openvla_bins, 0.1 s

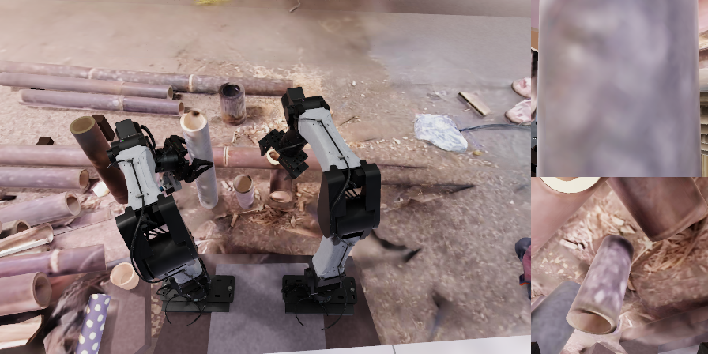R 30 -34 866, -34 46 82, 68 72 -12, 94. L -176 -57 833, 69 -14 71, -61 -65 45, 75. Camera 938, 3 -53 -85

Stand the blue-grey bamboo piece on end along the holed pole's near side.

128 128 128 128 128 128 254 128 131 132 126 128 127 93
